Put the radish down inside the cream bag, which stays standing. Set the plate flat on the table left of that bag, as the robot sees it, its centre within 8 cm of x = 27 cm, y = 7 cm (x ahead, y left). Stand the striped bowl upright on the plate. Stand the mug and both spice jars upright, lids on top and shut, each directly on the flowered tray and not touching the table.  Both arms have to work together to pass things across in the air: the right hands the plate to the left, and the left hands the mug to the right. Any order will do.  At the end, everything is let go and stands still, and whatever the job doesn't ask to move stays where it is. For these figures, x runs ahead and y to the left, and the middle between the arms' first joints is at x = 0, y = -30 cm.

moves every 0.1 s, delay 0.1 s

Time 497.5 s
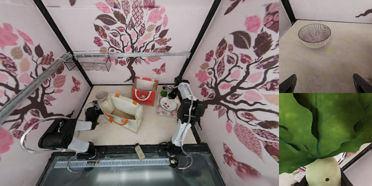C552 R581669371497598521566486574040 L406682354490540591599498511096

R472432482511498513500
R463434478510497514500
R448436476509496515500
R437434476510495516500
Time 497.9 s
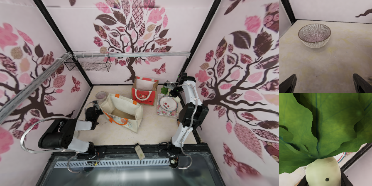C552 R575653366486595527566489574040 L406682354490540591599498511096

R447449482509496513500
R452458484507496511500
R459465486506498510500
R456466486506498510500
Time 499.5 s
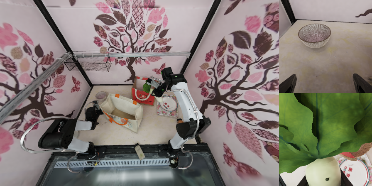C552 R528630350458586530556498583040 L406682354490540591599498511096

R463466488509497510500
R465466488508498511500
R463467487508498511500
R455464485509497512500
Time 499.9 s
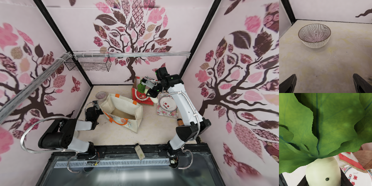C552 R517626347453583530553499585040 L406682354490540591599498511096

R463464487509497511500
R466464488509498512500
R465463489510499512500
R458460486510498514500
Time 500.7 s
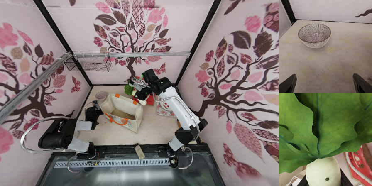C552 R494620338441576528545502589040 L406682354490540591599498511096

R465469488509498512500
R465473490508498512500
R466476492507499512500
R463477491507498512500
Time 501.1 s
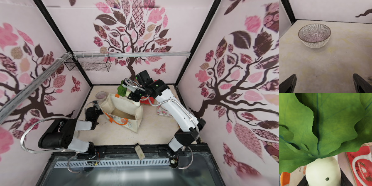C552 R483617334435571528541502591040 L406682354490540591599498511096

R465479491507498512500
R470481495506499511500
R474484498506500510500
R481483500505501509500
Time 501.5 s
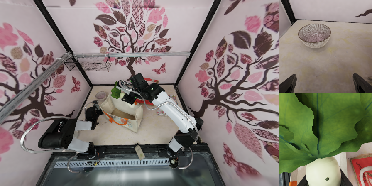C552 R474616330430566527538502593040 L406682354490540591599498511096

R482484501505500508500
R484485501505500508500
R483486500505500508500
R483487499504500507500
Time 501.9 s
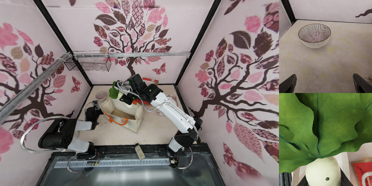C552 R471616329428564528537502593040 L406682354490540591599498511096

R483486498504500507500
R483485499504499508500
R485485500504499507500
R488486501504500507500
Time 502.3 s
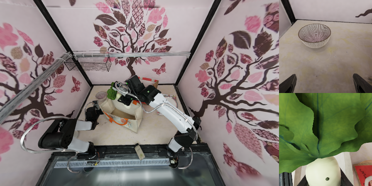C552 R468617328427563527536502593040 L406682354490540591599498511096

R489486500504500506500
R491485500504500506500
R492485500504500506500
R492485501504500506500
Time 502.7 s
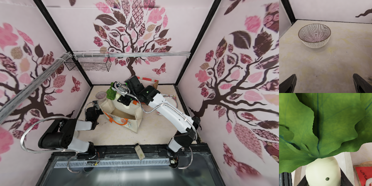C552 R467617328427563527536502593040 L406682354490540591599498511096

R492485501504500506500
R492485501503500506500
R493485501503500506500
R493485500503500506500
R493485500503500506500
R493485500503500506500
R493485500503500506500
R493485500503500506500
R493486500503500505500
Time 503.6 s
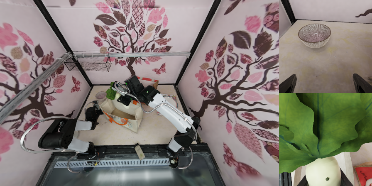C552 R467616329426562528536502593040 L406682354490540591599498511096

R495488500503500504500
R497491500502500503500
R499492500
R500493500
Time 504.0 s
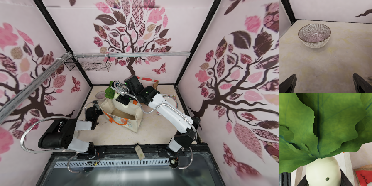C552 R465615329425559528536501593040 L406682354490540591599498511096

R500494500
R500494499
R500494499
R500495499
R500494499
R500495499
R501495499
R499503499501500500500
R498512499500500498500
R496526499499500496500
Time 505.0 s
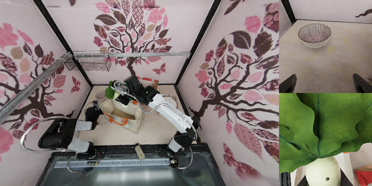C552 R465616329425559528536501593040 L406682354490540591599498511096

R495534499499500495500
R495528501500500496500
R494529502501500496500
R493529505501501496500
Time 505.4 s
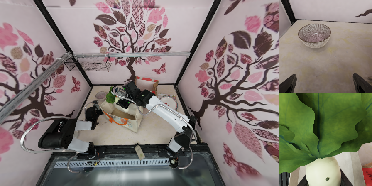C552 R464627328428565526536503593040 L406682354490540591599498511096

R492536505501500495500
R492542505499500493500
R492544506499500492500
R493540506499500492500
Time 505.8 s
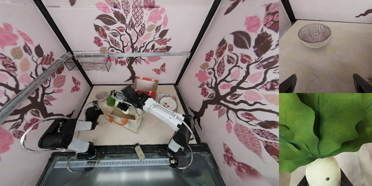C552 R462639328433570524537503593040 L406682354490540591599498511096

R493541505499500491500
R494542505498500490500
R495538504498500490500
R496541504497500489500
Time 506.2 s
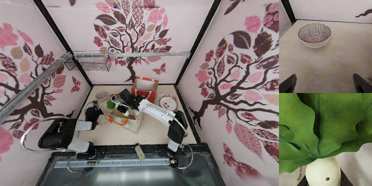C552 R460652329439576522537503593040 L406682354490540591599498511096

R496542504496500488500
R498531502497500490500
R498526502497500490500
R499519501498500490500
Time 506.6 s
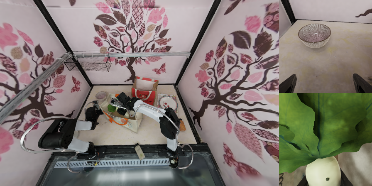C552 R459666330448584518538504592040 L406682354490540591599498511096

R498518502498500490500
R500523501497500489500
R503527500495500488500
R503527500495500488500
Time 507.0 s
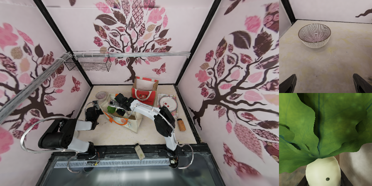C552 R457673331455588516539503592040 L406682354490540591599498512096

R503522500496500489500
R503517499497500490500
R504509498498500493514
R505504498498500495511
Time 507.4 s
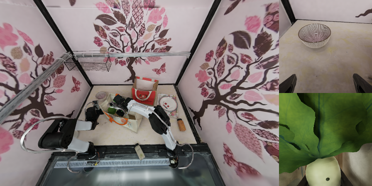C552 R456680332462592513539503592042 L406682354490540591599498511096

R506501498499500496507
R505501498499500496500
R505501499499500496500
R505501499499500496500
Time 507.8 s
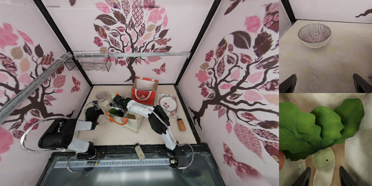C552 R457681332463592513539503592051 L406682354490540591599498511096

R505494498500499499500
R505488498501499501500
R506476497503499505500
R507464496504499509500
R508447496506499514500
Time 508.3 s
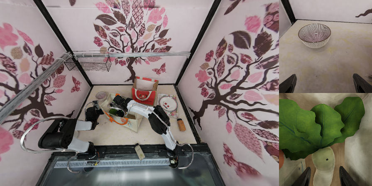C552 R457680331462592513539503592051 L406682354490540591599498511096

R506435497508498518500
R505427496509497520500
R507425497510498520500
R509424497510498520500
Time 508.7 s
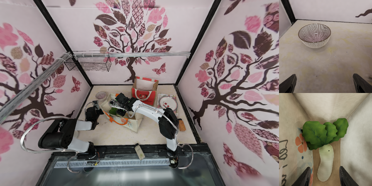C552 R458663329448583519538502593051 L406682354490540591599498511096

R511424496509498519500
R514422495508498519500
R516422494508498519500
R519423495506500517500
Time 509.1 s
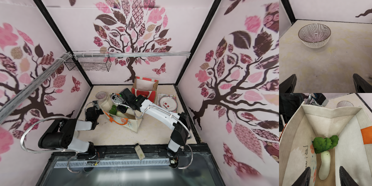C552 R461642328433570526537500593051 L406682354490540591599498511096

R521424495504501515500
R530442501499508513500
R541461504493513512500
R549482507489518511500
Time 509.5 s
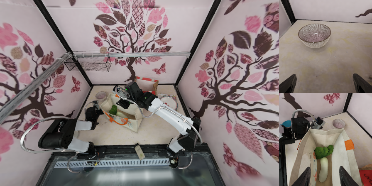C552 R466622329425557532540502591051 L406682354490540591599498511096

R550496508486520510500
R546502509486520511500
R544501511488521513500
R544500511489521514500
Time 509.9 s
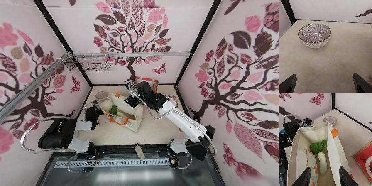C552 R482623332428556540558518580051 L406682354490540591599498512096

R544498510490521515500
R543497510491521515500
R542500510492521515500
R541503509492521515500
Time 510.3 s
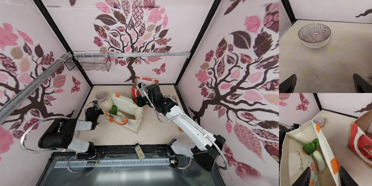C552 R496626336432554550572533561051 L406682354490540591599498512096

R541505509492522515500
R541506509492522515495
R541507509493522515495
R541509508493522515500
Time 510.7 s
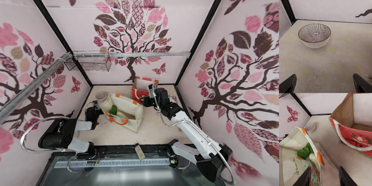C552 R510632339438552559578548539048 L406682354490540591599498511096

R541511507493522515500
R540513506494523514500
R540514506494523514500
R527506505497516510500
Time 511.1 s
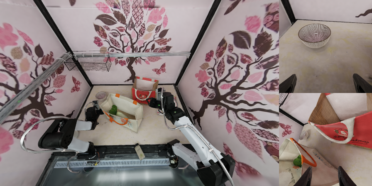C552 R522639340446551567577561516047 L406682354490540591599498512096

R529507505497517510500
R531509505497518511500
R528508503498515508500
R530511503497517509494
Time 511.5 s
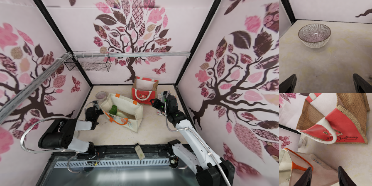C552 R531645341453551572572569498047 L406682354490540591599498512096

R531511504497518510494
R527509503498515508500
R529512503497517508500
R531513503498518509500
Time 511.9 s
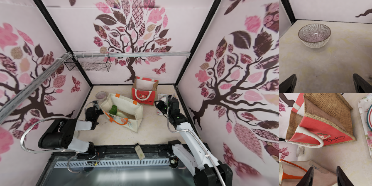C552 R539651342461552576565574483042 L406682354490540591599498512096

R527509502499515507500
R530512501498517507500
R531512502498518508500
R527510501498516507500
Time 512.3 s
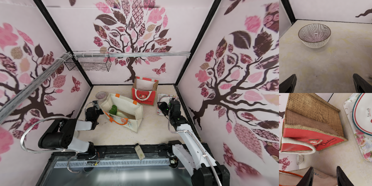C552 R547657342468553579555578470042 L406682354490540591599498512096

R530514500497517508500
R532515500497518509500
R527512500498515506500
R527515499497516507500
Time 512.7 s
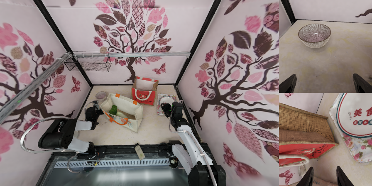C552 R556663342478555580541580456042 L406682354490540591599498512096

R530517499497518508500
R526515500497515506500
R529520498496517507500
R531520498496518508500
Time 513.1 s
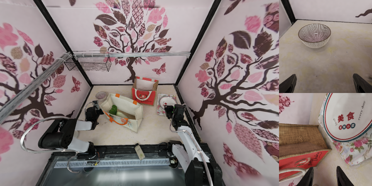C552 R563669341485558580528580447042 L406682354490540591599498512096

R527516498497516506500
R527518498497516507500
R525516499498515506500
R524516498498514506500
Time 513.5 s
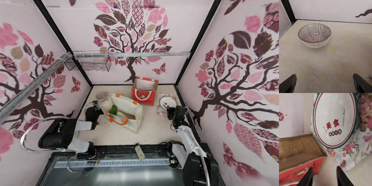C552 R570676340493561579513579440042 L406682354490540591599498512096

R522516498497513505500
R519512500498512504500
R518511500499511503500
R514507499499508501500
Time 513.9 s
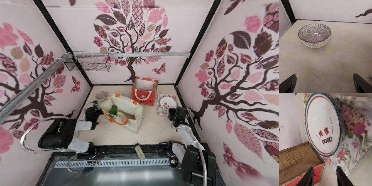C552 R576681340497564577500577436042 L406682354490540591599498512096

R512506499500506500500
R511506501500505500500
R511508501499505500500
R510508500499505500500
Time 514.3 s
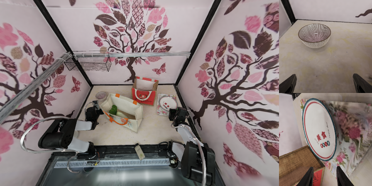C552 R578683340500564577495577436042 L406682354490540591599498512096

R507507502500503499500
R506506503500502498500
R506506502500502497500
R505502501501502497500
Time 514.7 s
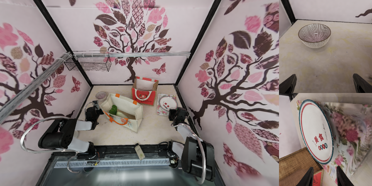C552 R578686341500565576493576435042 L406682354490540591599498512096

R505500500501502497500
R506500500
R506500499
R505501498
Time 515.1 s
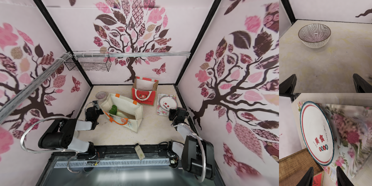C552 R579686341501564577493577436042 L406682354490540591599498512096

R504502498
R504502498
R505502498
R505502498
R505502498
R504502498
R504502498
R504502498
R505502498
R505502498
R504502498
R503502498
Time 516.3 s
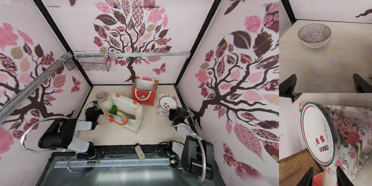C552 R579686341502564577494577437042 L406682354490540591599498512096

R503502498
R503502498
R503502498
R502501498
R501501499
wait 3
R503504500
R506507501
R507512503
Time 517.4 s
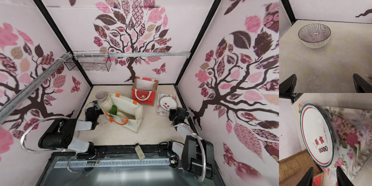C552 R580687341503564577493577436042 L406682354490540591599498512096

R509515505500499500500
R505514509501499500494
R503512513502498500494
R500508515504498499492
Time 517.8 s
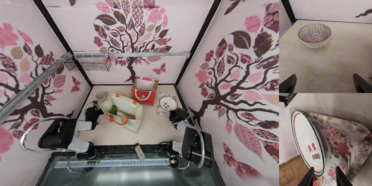C552 R583694341504567574492574433038 L406682354490540591599498512096

R500505515504498499495
R500502515505498499492
R500501515505498499494
R499499514504498499494
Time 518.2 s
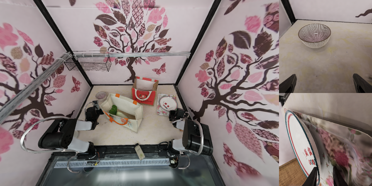C552 R583698344504567574492574433028 L406682354490540591599498512096

R498498513504498500500
R497497510503498500474
R498497509502498500475
R497498505500499501491
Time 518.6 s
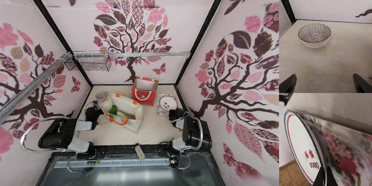C552 R584697347504564577494577437006 L406682354490540591599498512096

R497504500
R497504500497500502500
R498504500498500502500
R497499500498500502498 L498491503500502503500
R497494500 L495483506501505506500
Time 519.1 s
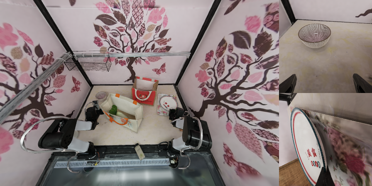C552 R584697348504563578495578437003 L406682354490540591599499511096

R497482500 L491465510501509510500
R498471501 L490450514503513514500
R494455495499498501498 L492441514502517518500
R492441492502497500498 L496442510499520521500
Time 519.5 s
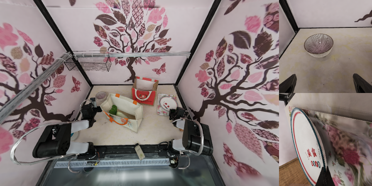C552 R583694345504566575493575434003 L402670358492535593600507506096

R487434484503495500498 L500447504496521522500
R484437478502494500498 L504449499495522522500
R480444471499493501498 L509451494495522522500
R477449466498492502498 L512451491495522522500
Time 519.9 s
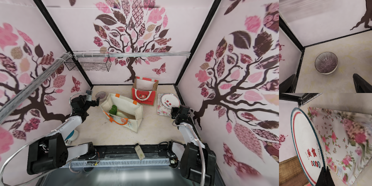C552 R581676340504563577495577437003 L399649361500531595596528491096

R475450464497491502498 L517453486495522522491
R474450463498491502498 L521454482496522521491
R473449463498490502498 L527460477496522521489
R471449462499490502498 L532464473496522521494
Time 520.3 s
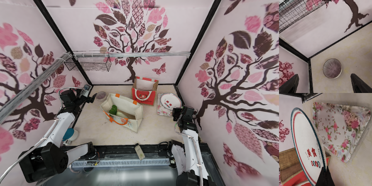C552 R576661330500565576498576435003 L402631359511532594584547474087

R469449463499488501498 L537469470496521521491
R466448464500487501498 L541472468497521521494
R465451471500486501498 L541479468497520519491
R464455478501485502498 L537484469498519518494
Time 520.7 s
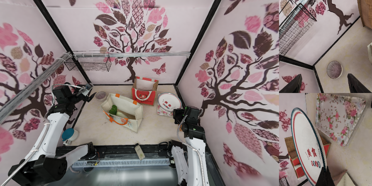C552 R568647320493566575504575434003 L412619352522536591566563459076

R469462484501487502498 L530490473498515515500
R468465493502487502498 L531492473498515514494
R466467500502486502498 L532490472499515515494
R467469505503487502498 L528489474500513514500
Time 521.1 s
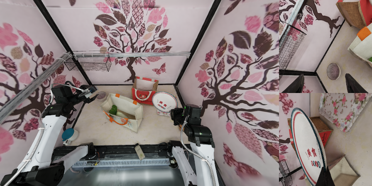C552 R557637315480567572515574435003 L422615345531541586548571449068

R467469508504488502498 L525489473501513514494
R465468510506489502498 L524491473500512514494
R466468510506490502498 L523493474500512513500
R464467511507490503498 L524493473501512514494
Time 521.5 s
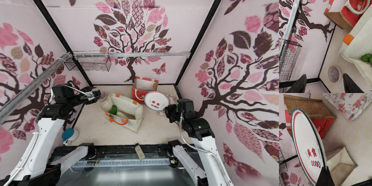C552 R545633317468569564527572436003 L432612339538544581530577444061

R463466512508491504498 L523494472501512514494
R464466512509491505498 L521494473501511513500
R462466513509492506498 L520493473501512513494
R460464513510492506498 L519494473501512514494
